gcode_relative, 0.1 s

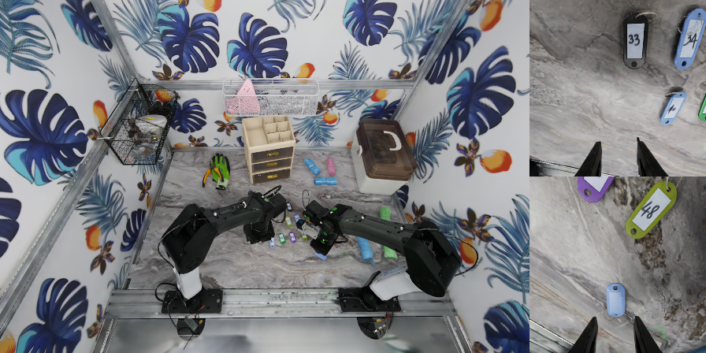R 175 -157 57, -1 0 -100, 77 -64 -1, 33. L 202 82 67, -4 7 -100, 21 -97 -8, 33. Camera -131 62 892, 62 -1 -79, -1 -100 0

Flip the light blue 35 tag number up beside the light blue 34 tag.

T1 G91 G1 X-0.5 Y0.2 Z-6.9 A0.0 B0.0 C0.0 S41.0
T2 G91 G1 X0.0 Y0.0 Z0.0 A0.0 B0.0 C0.0 S32.8
